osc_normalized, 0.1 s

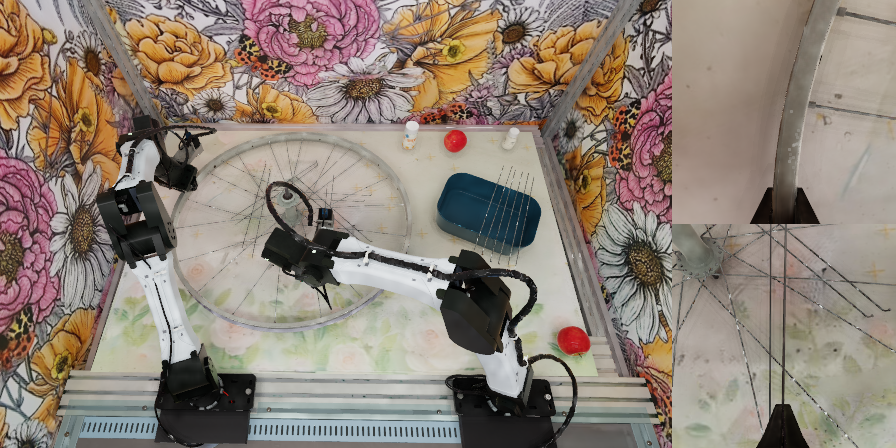R 258 67 112, 50 -3 -87, -6 -100 0, 1. L 515 435 32, 26 -17 -95, -34 -94 7, 13. Camera -124 29 928, 51 1 -86, 2 -100 -1

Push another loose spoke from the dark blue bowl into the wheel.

[0.000, 0.000, 0.002, 0.004, -0.002, -0.005, 1.00, 0.000, 0.000, 0.000, 0.000, 0.000, 0.000, 0.82]
